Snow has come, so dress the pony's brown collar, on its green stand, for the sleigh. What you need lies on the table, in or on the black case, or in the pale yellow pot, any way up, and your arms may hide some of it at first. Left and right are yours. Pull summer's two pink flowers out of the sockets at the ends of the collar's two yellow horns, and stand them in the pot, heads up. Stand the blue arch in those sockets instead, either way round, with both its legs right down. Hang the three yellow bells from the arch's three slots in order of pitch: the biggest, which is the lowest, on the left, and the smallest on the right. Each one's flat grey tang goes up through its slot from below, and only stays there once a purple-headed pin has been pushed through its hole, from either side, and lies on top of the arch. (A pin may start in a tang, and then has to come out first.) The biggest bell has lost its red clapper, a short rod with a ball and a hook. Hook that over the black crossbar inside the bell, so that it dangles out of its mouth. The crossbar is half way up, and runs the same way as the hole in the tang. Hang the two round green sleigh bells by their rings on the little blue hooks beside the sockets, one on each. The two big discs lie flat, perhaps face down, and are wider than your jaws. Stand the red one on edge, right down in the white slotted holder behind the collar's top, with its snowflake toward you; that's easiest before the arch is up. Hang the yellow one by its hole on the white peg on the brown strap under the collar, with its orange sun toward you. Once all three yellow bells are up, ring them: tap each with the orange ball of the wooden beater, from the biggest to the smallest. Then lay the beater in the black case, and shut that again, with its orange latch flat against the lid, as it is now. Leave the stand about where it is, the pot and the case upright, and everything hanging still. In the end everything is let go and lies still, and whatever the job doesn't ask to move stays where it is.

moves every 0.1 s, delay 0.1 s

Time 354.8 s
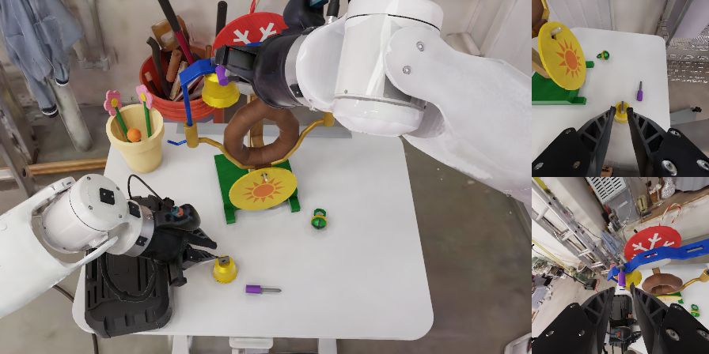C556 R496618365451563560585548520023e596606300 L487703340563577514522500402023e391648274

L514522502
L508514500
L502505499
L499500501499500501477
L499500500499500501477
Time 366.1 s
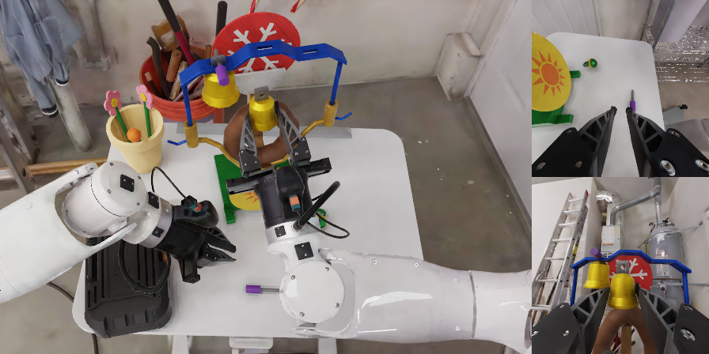C556 R505637371476465591597497525037e595642293 L493704338564577503509496401021e395646282

R503494513502502503490e495510499 L512522485503506506500
R503497510501501503490 L508517490503504504500
R501497507 L506512492502503503500
R499497508 L503506495
R498495510 L501502499
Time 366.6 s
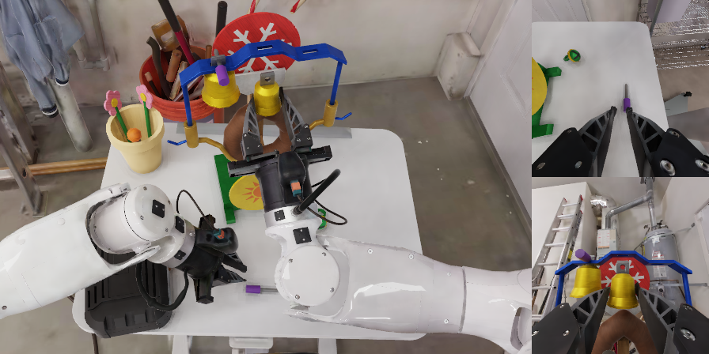C556 R506636376479463590597500523037e593644293 L498711333559581501502500400021e398648285

R497494509
R497495507e496504502
R497495507e496505501
R499497507
R498497506
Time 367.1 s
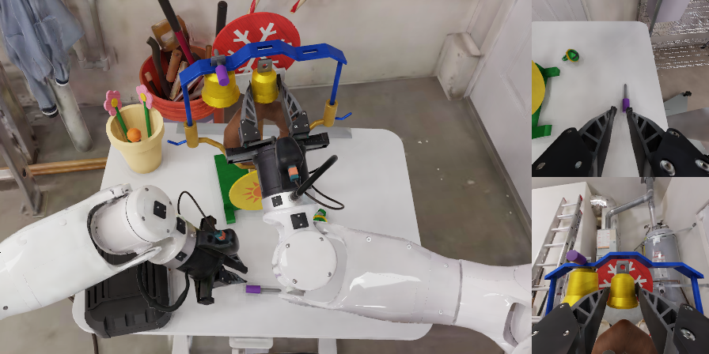C556 R505633381479462590597500523037e592645294 L498712333559581501502500400021e398648285

R498498505
R498498503
R499498501
R498498500
R499499500
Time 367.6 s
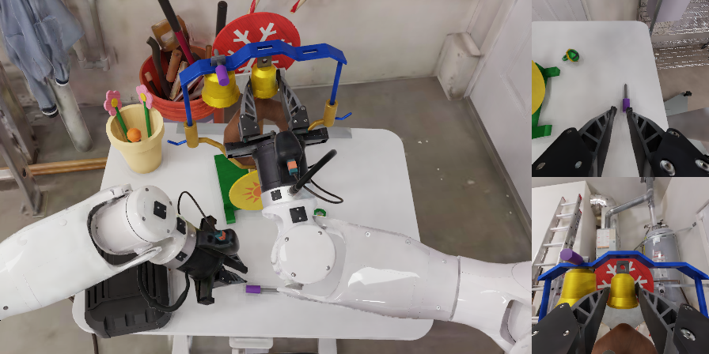C556 R505633382479462590597500523037e591645295 L498712333559581501502500400021e399649285

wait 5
R500499500501501500490 L505508498
R501498501 L510517496
L513521492
L512521493
R501496501 L507512495
R501492501 L501504497
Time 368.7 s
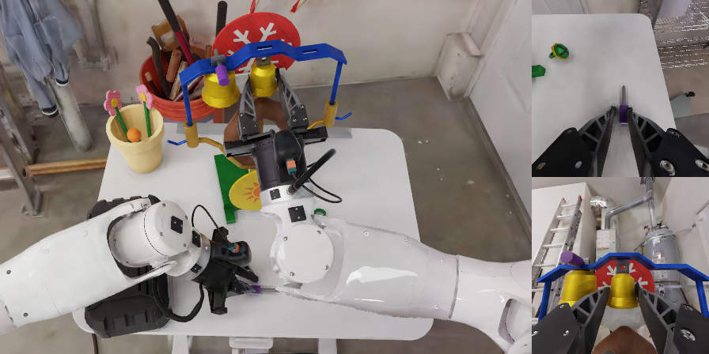C556 R505632382479462590598500522037e591644295 L503720331558581501502500400021e402652285

R500489500 L500500500500500499478
R500489499 L500500500500500499478
R500489499 L499491500499500500487
R500490500 L499482500499500500487
R500491500 L501479501501501499487
